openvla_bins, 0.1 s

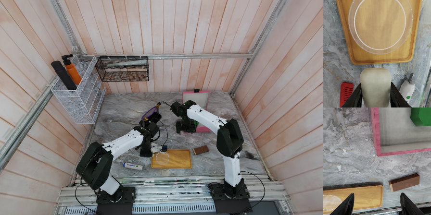R 154 161 885, 14 64 75, 99 -9 -11, 68. L -77 277 846, 9 64 77, -5 77 -64, 38. Camera 895, -1 -63 -78

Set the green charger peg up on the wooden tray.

133 124 131 132 127 128 190 135 129 127 129 129 128 0
